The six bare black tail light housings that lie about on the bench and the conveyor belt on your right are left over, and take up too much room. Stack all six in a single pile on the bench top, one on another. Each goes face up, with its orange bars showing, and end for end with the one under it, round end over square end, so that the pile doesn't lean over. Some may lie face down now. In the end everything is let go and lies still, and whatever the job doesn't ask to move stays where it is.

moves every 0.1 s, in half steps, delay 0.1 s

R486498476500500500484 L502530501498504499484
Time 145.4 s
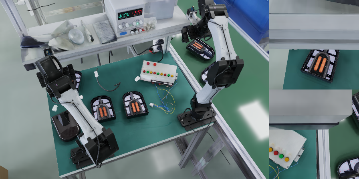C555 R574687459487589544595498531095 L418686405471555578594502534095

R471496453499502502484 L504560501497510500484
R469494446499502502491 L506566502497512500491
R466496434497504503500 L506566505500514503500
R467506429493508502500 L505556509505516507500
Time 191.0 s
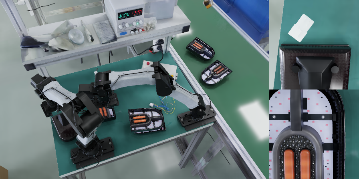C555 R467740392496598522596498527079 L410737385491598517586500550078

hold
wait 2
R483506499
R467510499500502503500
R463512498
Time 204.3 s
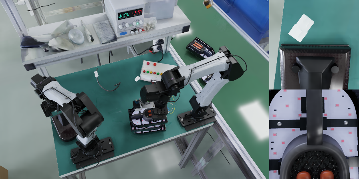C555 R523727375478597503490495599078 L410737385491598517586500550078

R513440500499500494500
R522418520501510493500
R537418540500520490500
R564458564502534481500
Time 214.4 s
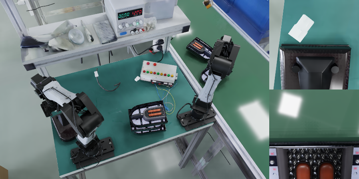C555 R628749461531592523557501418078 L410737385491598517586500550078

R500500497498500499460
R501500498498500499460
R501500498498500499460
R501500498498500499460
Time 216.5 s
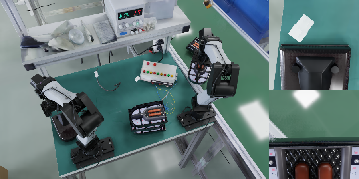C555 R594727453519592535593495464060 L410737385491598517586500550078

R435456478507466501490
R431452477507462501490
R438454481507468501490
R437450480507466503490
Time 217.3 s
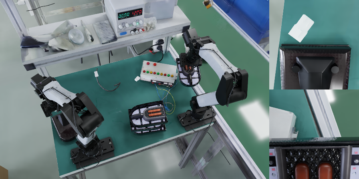C555 R573721445505592539600494502060 L410737385491598517586500550078

R443454475506468505490
R441452471506466505490
R438452465505464504490
R447456470505468504490
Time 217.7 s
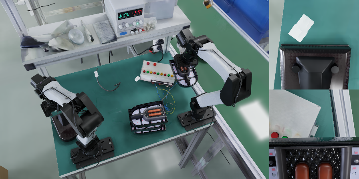C555 R564717441497592538598494521060 L410737385491598517586500550078

R448456463503468505490
R447460454501464506490
R453464459501470506490
R451462455501466506490
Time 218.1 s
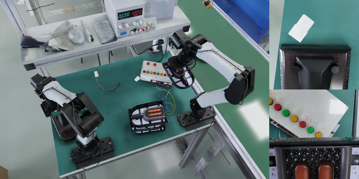C555 R554713434489593536590494543060 L410737385491598517586500550078

R449462448499464504490
R456464456499468504490
R454464452496468505490
R453466447496466505490
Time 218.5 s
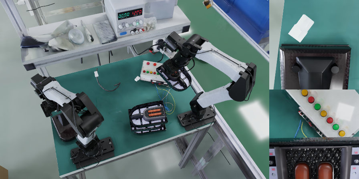C555 R547711428483593532582495557060 L410737385491598517586500550078

R459468452497470503490
R456468446498466506490
R455466441496466505490
R460468447496470505490
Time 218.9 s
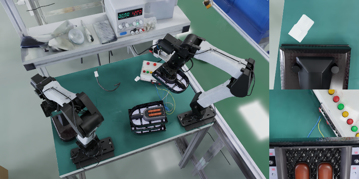C555 R540708419479594526568495573060 L410737385491598517586500550078

R456468443495468506490
R455470441495468506490
R460472447496470505490
R455472441497468507490
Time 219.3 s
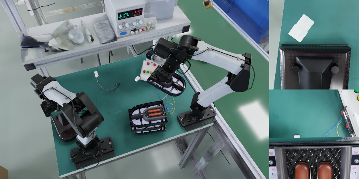C555 R533706412475595520555497583060 L410737385491598517586500550078

R454472439498466506490
R455472441497468507490
R452472438497468507490
R452472435497466507490
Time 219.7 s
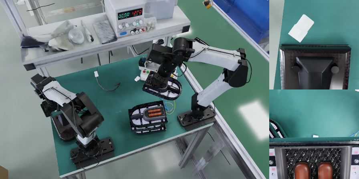C555 R526705403473595514540498592060 L410737385491598517586500550078

R454472437497468507490
R451472434497466507490
R450472431497464507490
R452472432497466510490
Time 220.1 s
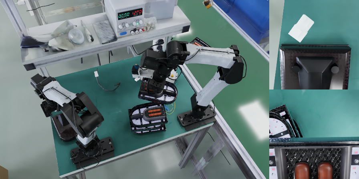C555 R519704393472595509523498597060 L410737385491598517586500550078

R453476428497466510490
R454478429497466507490
R455478432497468507490
R464480450495476509490
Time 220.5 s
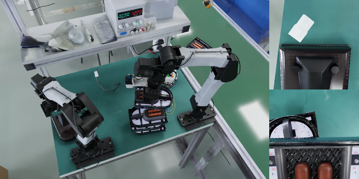C555 R513703383471596504505498600060 L410737385491598517586500550078

R476492463495482509490
R484498472497486507490
R486504473495488506490
R487512474496490505490
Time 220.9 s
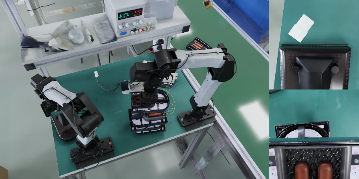C555 R509704378470595501496498600060 L410737385491598517586500550078

R489514478496492502490
R489510478496492502490
R488506480496492505490
R489508478496492505490
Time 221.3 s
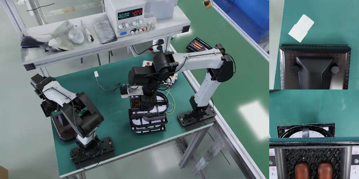C555 R508707376471596500493498600060 L410737385491598517586500550078

R491508480496492505490
R491502482495494503490
R493496487495496503490
R494492488495496503490
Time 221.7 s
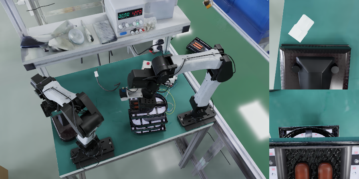C555 R508709375471596500491498600060 L410737385491598517586500550078

R496492489496496505490
R496490489496498505490
R496490489496498505490
R496492489496498505490
R496492489496498505490
R495492491496498505490
R498492490
R498492490
R498492490
R498492490
R498492490
R498500490496498502490
R498508490494500501490
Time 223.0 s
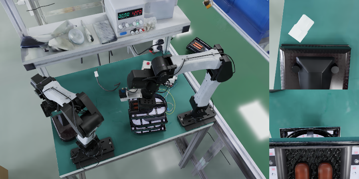C555 R507709375471596499490498599060 L410737385491598517586500550078

R498514490
R499518492497502497490
R498510493
R497510495
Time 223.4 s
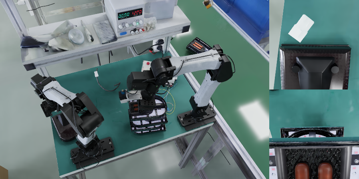C555 R507711374472596498489499599060 L410737385491598517586500550078

R497514495
R498518496
R498510496
R498502496
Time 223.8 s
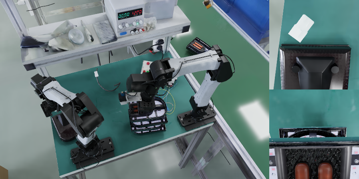C555 R507714374473596499489498599060 L410737385491598517586500550078

R497496495
R498496496
R500498497
R500498497
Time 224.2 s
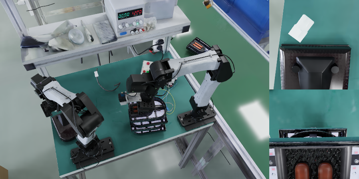C555 R507714374472596498489499599060 L410737385491598517586500550078

R500498497
R501498496
R503498497
R503498497
R501496498
R500496497
R500496497
R501502496
R501508496
R501506496497502500520
R501500496496502502520
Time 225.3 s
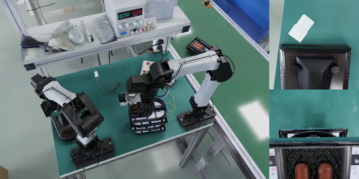C555 R507716374472596498490499599061 L410737385491598517586500550078

R501498496496502502518
R503498497
R507500498
R508500499
